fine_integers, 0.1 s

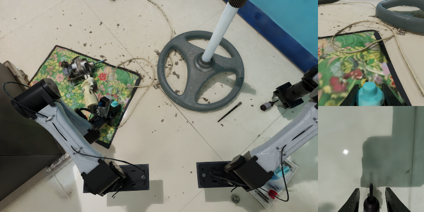R 290 -508 21, -2 2 -100, -91 -40 1, 40. L 301 233 15, 75 -53 -40, -57 -82 2, 37. Camera 52 53 846, 27 -2 -96, -4 -100 1
29007,-50760,2114,-26294,17130,382,4040,30136,23252,1550,22646,-7021,14802,3680

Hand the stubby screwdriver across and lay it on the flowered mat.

29092,-50859,1287,-26235,17148,257,4012,30146,23250,1560,22639,-7030,14804,3026
